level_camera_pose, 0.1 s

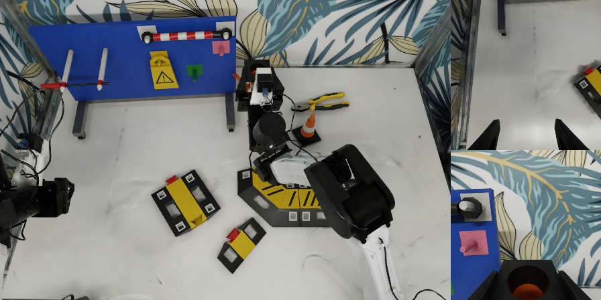R 63 652 565, -2 -23 97, 100 4 3, 62. L -357 643 264, 1 82 57, 100 0 -2, 57. Camera 861, -2 88 48, 100 2 0
R516663391498477597600504503062 L411661316501582557600500498057

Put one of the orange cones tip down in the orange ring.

R515671391496479598600501504051 L411661316501582557600500498058
